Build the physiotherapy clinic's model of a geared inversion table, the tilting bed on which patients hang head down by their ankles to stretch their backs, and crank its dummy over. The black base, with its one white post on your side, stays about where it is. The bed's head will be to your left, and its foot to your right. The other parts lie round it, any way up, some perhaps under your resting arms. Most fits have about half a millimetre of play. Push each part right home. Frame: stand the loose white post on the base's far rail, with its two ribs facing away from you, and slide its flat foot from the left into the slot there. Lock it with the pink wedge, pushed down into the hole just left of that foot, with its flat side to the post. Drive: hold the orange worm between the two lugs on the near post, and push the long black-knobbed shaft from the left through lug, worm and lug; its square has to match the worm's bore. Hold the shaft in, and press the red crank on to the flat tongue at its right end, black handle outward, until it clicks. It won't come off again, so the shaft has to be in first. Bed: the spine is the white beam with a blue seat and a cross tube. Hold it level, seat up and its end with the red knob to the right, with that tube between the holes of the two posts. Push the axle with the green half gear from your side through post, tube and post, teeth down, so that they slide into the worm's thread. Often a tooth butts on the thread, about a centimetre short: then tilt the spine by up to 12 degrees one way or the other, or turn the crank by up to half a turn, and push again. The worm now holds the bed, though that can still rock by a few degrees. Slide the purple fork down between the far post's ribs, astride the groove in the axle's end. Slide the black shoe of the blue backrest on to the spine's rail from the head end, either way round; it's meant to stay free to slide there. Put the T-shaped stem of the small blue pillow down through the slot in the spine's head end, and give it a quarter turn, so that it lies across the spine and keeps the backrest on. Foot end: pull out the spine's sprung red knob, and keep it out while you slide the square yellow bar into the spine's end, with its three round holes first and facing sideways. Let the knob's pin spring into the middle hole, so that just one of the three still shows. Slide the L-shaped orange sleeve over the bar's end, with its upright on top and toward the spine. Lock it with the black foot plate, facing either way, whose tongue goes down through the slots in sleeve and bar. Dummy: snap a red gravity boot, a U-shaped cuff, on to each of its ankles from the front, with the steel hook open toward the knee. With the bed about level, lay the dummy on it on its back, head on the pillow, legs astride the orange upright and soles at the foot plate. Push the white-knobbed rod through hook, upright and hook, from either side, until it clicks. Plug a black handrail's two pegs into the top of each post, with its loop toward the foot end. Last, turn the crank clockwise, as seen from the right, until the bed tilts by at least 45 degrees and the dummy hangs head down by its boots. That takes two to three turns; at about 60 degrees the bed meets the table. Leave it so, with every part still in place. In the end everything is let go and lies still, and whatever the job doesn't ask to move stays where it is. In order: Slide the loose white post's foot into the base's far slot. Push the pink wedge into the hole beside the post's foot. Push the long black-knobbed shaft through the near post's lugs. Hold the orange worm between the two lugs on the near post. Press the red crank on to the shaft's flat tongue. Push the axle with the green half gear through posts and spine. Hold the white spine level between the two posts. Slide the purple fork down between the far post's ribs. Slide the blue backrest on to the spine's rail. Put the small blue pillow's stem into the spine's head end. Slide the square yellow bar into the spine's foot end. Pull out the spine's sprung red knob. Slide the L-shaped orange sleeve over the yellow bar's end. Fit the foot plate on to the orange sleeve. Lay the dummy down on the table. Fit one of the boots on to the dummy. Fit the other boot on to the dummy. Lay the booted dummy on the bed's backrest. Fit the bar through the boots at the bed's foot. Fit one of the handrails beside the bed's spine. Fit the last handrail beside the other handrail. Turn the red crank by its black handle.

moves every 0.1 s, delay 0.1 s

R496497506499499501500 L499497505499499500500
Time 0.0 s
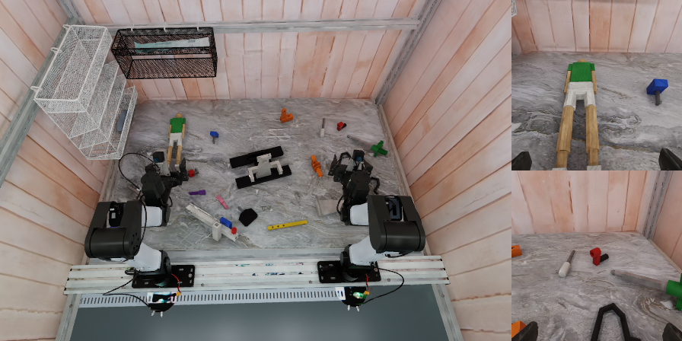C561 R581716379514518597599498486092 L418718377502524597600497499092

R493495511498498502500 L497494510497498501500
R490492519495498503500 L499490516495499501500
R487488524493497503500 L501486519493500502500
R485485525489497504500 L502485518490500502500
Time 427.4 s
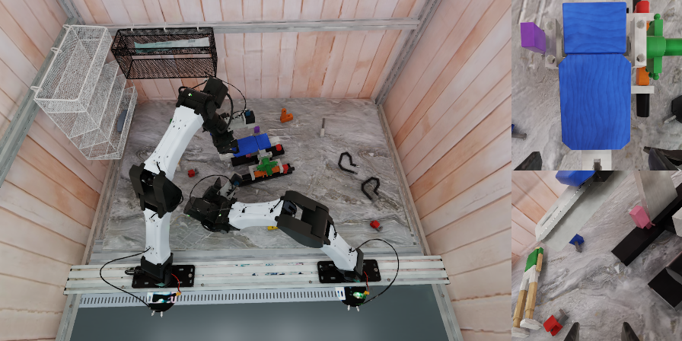C561 R467720358501535594580556478031 L477693378538592511526501404077

L451464472499487506490
L453474478495477504488
L459488486490470502493
L471512503486466500491
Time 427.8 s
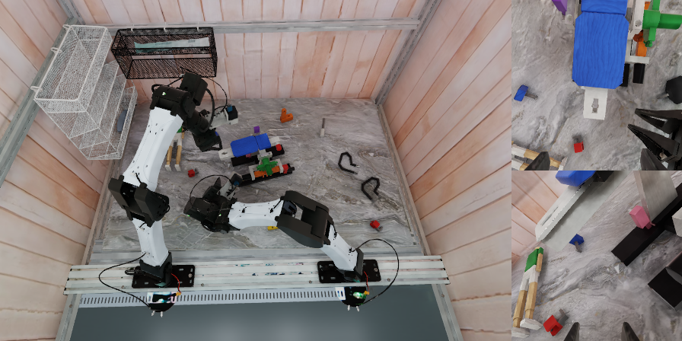C561 R467720358501535594580556478031 L463681373533592519540505408064

L479527517485464498494
L485534528486463497492
L489539536487462497495
L491544548490461497500
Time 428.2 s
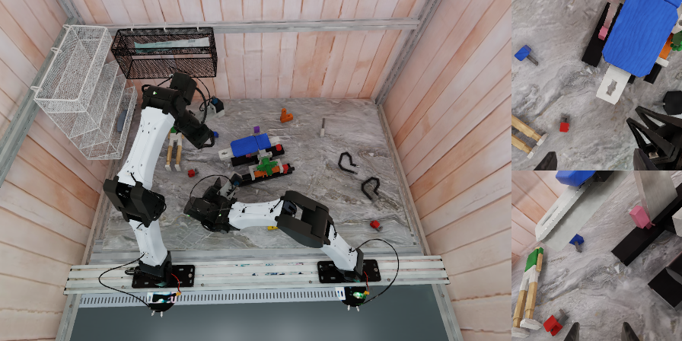C561 R467720358501535594580556478031 L456684376529594520569494428054

L492545555493461497500
L492548559497464498500
L492550562500467500500
L493552561502471502500
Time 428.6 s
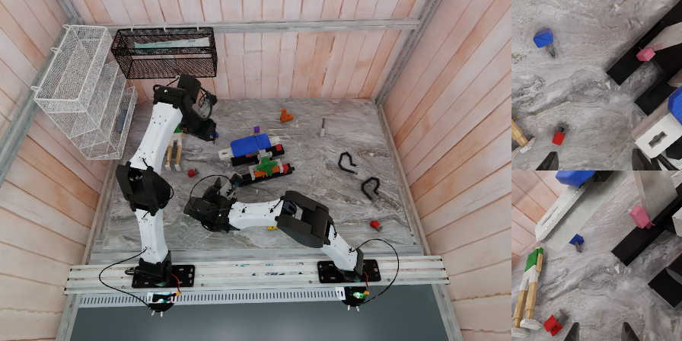C561 R467720358501535594580556478031 L454698389523595521590488457053

L493554561503475504500
L498553557505480506500
L503551552506485507500
L503546544507489507500
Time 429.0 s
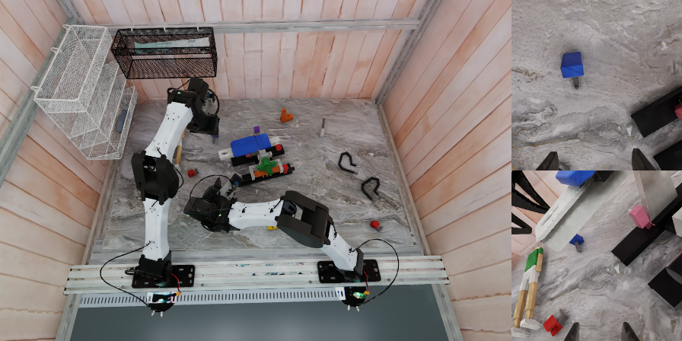C561 R467720358501535594580556478031 L453713405515595527597491479053

L501541540507491508500
L502535533506494507500
L501531529506495507500
L498521516503497506500
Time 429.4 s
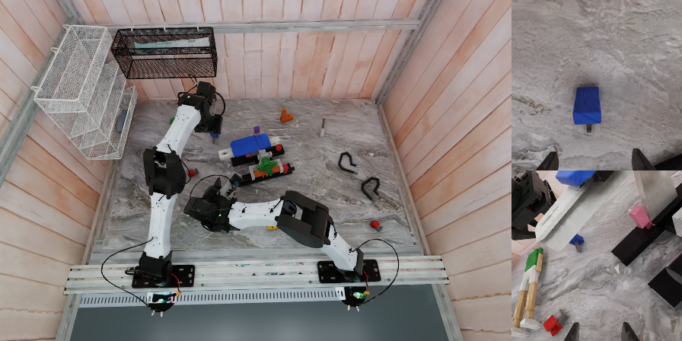C561 R467720358501535594580556478031 L452724415506594533599498487053

L495511505500499504500
L497507502499500503500
L498508501
L499508501
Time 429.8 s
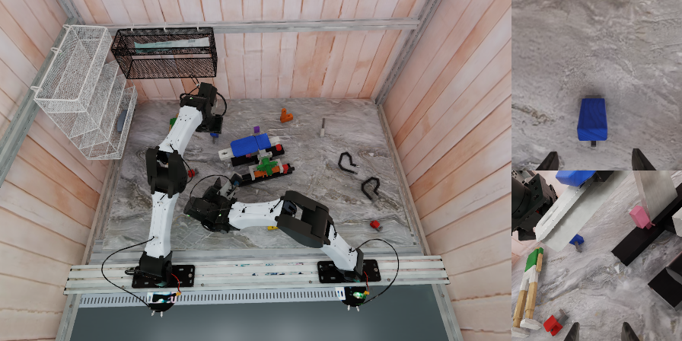C561 R467720358501535594580556478031 L452726417504594535599500489053

L499508501
L499508501
L498508501
L498509500499500503500
L498510500498500503500
L498510500498500503500
L498510500
L499509500
L498509500
L499509500
L498513505500501501500
L498516510501501500500
L498519511
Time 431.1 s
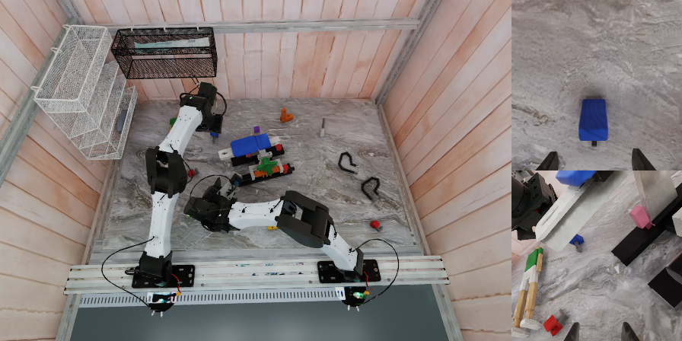C561 R467720358501535594580556478031 L452725418504593536599500489053

L500522510500501499500
L500527509
L499532508497502500500
L499535507496502500500
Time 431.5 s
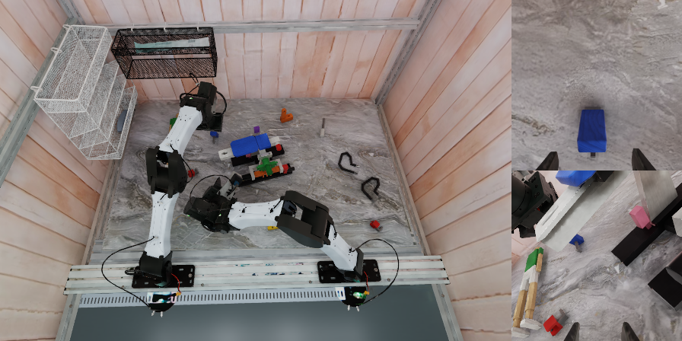C561 R467720358501535594580556478031 L452726420505592539599499489053

L499535507496502501500
L499531508497502501500
L499527509
L499522507
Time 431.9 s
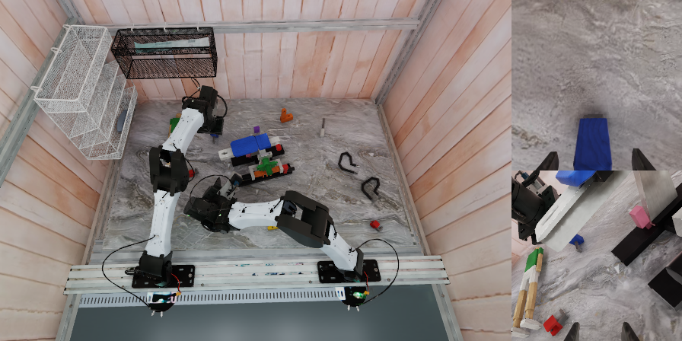C561 R467720358501535594580556478031 L452733421505593535599499489053

L499518505
L499516504
L499516503
L499515499497501502500
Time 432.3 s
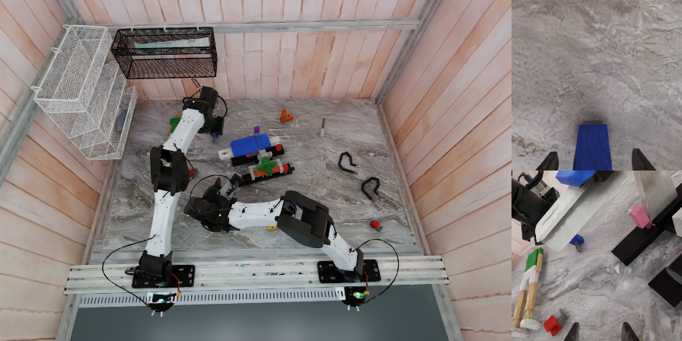C561 R467720358501535594580556478031 L452734422505593536599499489053

L499513494496500503500
L499513494496500503500
L499513495496500502500
L498513495496500502500
L498513496496500502500
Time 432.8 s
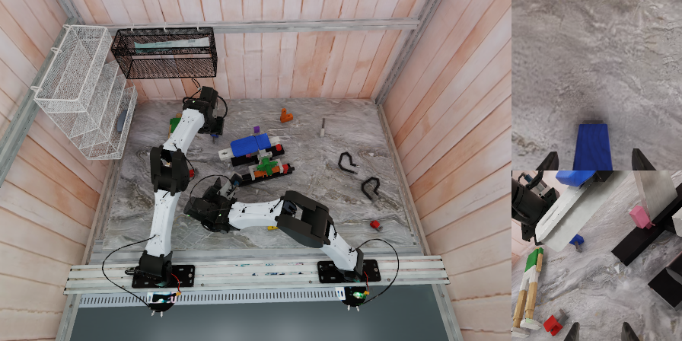C561 R467720358501535594580556478031 L452734422505593536599499489053

L499513496496500502500
L499513496497500502500
L499512497497500502500
L499512498497500502500
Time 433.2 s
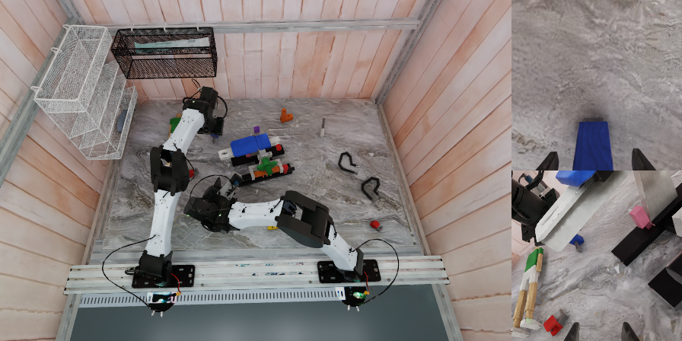C561 R467720358501535594580556478031 L452734421505594535599499489053

L499511499498500502500
L499511499498500502500
L499511499
L499511499
L499511499
L499511499
L499511499
L499511499
L499510499
L499509499
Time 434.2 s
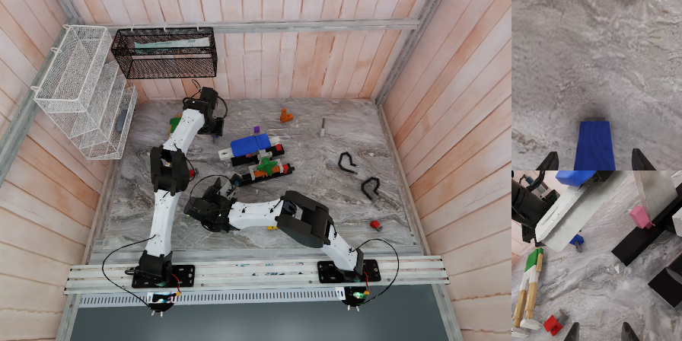C561 R467720358501535594580556478031 L452735421504594534599500489053

L499507499
L499507499
L499507499
L499507499
L499507499
L500507499
L500507499
L500507499
L499506499
L499506499
L500505500
L500504500
